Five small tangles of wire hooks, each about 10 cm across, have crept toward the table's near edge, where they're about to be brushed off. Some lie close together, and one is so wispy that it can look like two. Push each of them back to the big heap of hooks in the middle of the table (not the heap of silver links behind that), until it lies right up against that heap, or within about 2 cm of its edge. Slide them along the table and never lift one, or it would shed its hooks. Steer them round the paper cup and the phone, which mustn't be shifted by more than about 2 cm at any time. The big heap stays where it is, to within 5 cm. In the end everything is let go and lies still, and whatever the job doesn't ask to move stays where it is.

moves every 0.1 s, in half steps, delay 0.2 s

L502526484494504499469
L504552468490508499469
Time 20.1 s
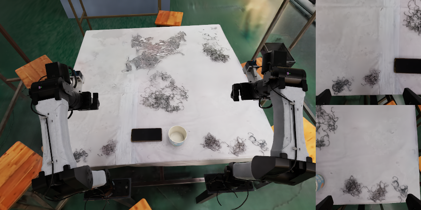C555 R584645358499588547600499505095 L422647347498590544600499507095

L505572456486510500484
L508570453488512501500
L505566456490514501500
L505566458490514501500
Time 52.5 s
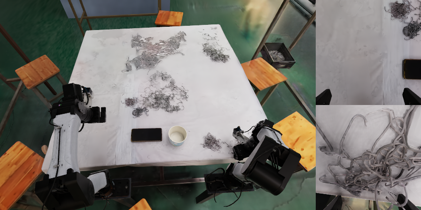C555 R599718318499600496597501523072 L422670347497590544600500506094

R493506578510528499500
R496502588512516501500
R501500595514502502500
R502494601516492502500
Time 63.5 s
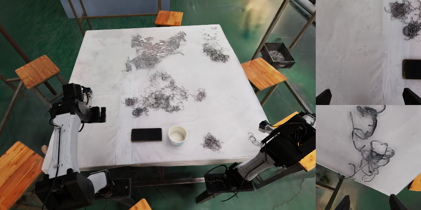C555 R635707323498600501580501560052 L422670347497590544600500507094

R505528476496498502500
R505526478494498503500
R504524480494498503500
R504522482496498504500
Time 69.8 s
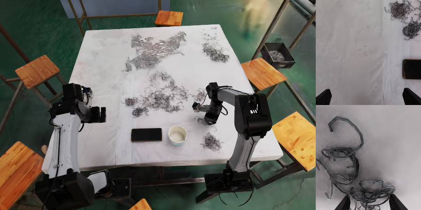C555 R567718370505600498549500587052 L422670347497590544600500507094

R418508549505532511500
R422506549505538509500
R426504550503542508500
R445508536503532508500
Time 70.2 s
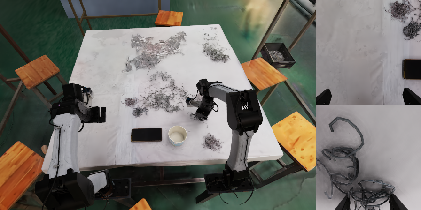C555 R556718377504600498559499581052 L422670347497590544600500507094

R452512531501534508500
R459516527501534506500
R454516535503532506500
R458514529503524506500
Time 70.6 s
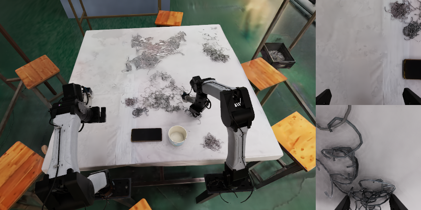C555 R551718381503600498569499572052 L422670347497590544600500507094

R461518528505520507500
R467514526503516506500
R466514528503514506500
R466514530505510507500
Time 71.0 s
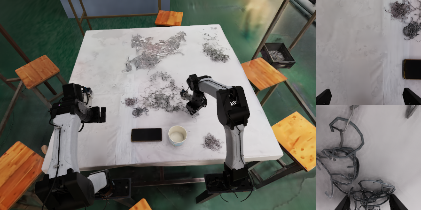C555 R547718384504600497577499563052 L422670347497590544600500507094

R466514528505510507500
R469514527505510507500
R468514529505510507500
R471514523505508507500
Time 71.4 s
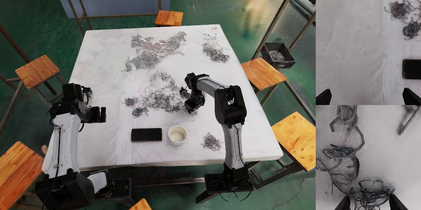C555 R545718387503600497580499560052 L422670347497590544600500507094

R476518519505506507500
R478518516503504506500
R478518516503502506500
R500500500500500500500
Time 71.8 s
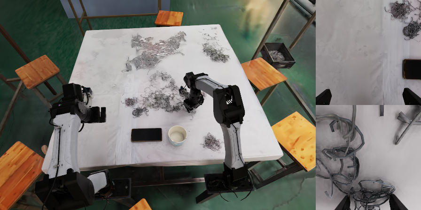C555 R544718388503600497581499559052 L422670347497590544600500507094

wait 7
R493502507
R490504513
R488504517502500502500
R483506522
R481508526
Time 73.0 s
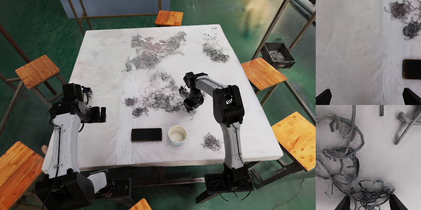C555 R544718388504600497581499559052 L422670347497590544600500507094

R479512528504500504500
R479516526504500504500
R479516526505500505500
R479516524505500505500
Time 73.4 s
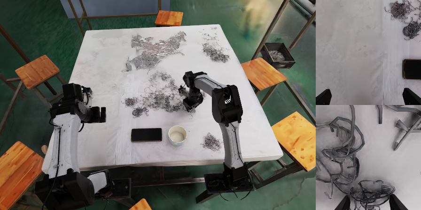C555 R544718389504600495581499559052 L422670347497590544600500507094

R479516522505500505500
R479516522505500505500
R500500500500500500500
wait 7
R495502507
R493502511502500502500
R488504517
R485504522504500502500
R483506524505500505500
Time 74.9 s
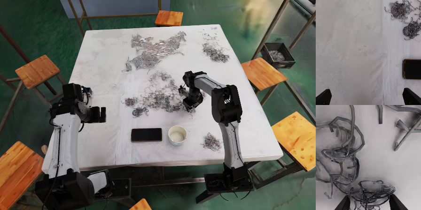C555 R544718389504600495581500559052 L422670347497590544600500507094

R486504518505500505500
R488506515
R488506515
R488506515
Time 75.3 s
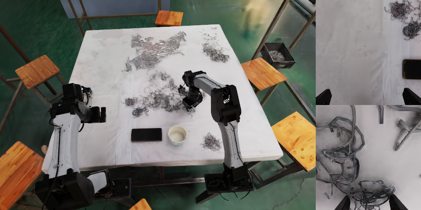C555 R543718390504600494581500559052 L422670347497590544600500507094

R500500500500500500500
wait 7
R495500505
R493502509502500502500
R488502515
R486504520
R486504520504500502500
R488504513
R493508505
R493508505
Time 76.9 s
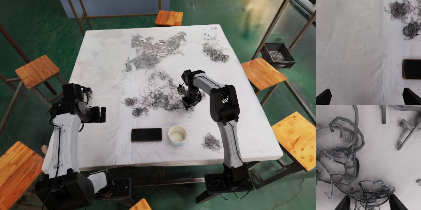C555 R542718392504600495581500559052 L422670347497590544600500507094

R493510505
R500500500500500500500
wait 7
R508490487500500500508
R517480476500500500508
R527448455500498500505
R537414438
R545412423
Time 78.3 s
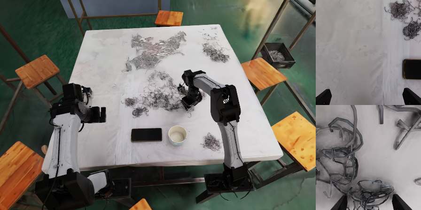C555 R543718391503600497581499559059 L422670347497590544600500507094

R548416419502496502500
R550438415
R550458419502494502512
R545470423504494502512
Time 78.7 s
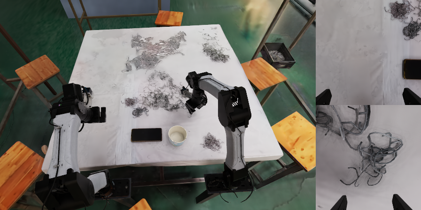C555 R549710378504600495580500560060 L422670347497590544600500507094

R543472427506494503507
R541468428507494505500
R543468428507494505500
R541472428507494505500
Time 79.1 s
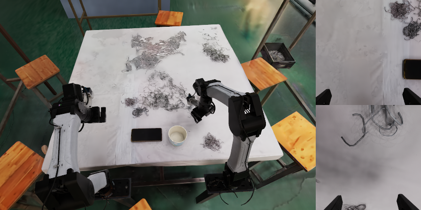C555 R555709365504600494579500561072 L422670347497590544600500507094

R541474426506494503500
R541476424506494503500
R541478424504494502500
R542480420504494502500
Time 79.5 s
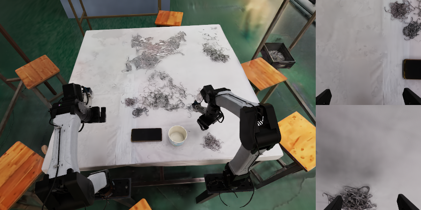C555 R561708354503600496578500562072 L422670347497590544600500507094

R542482418504492502500
R540484418502492502500
R540486416502492502500
R538488416500492502500
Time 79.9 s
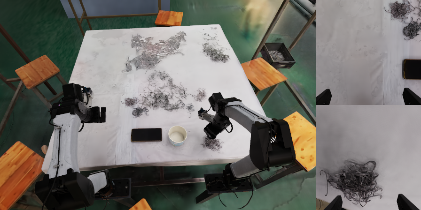C555 R568707341502600499577499564072 L422670347497590544600500507094

R536490416498492502500
R526490431496492502500
R518506446494494503500
R511518455492494503500
